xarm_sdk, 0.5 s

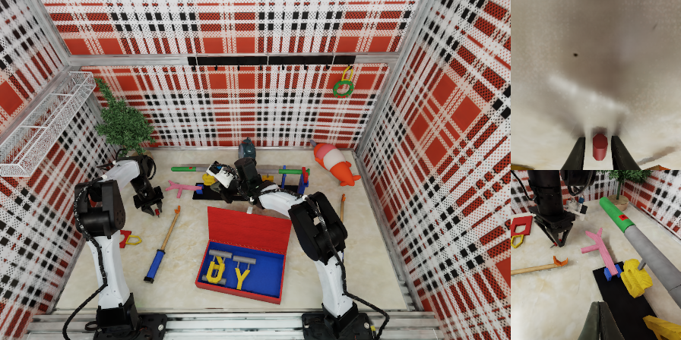R 428 85 134, 33 83 -45, 93 -37 0, 0. L 401 329 14, -14 -9 -99, 47 -88 1, 25. Camera -124 -61 882, 65 -1 -76, -1 -100 0
right.set_servo_cartesian([428.3, 85.4, 134.5, 179.8, -63.5, 68.3])
right.set_gripper_position(0)
left.set_servo_cartesian([400.6, 329.5, 13.9, 179.3, 9.7, 28.1])
left.set_gripper_position(241)

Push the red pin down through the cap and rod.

right.set_servo_cartesian([428.5, 85.5, 134.7, 179.6, -63.5, 68.4])
left.set_servo_cartesian([400.6, 328.5, 14.0, 179.0, 9.8, 28.1])
left.set_gripper_position(72)
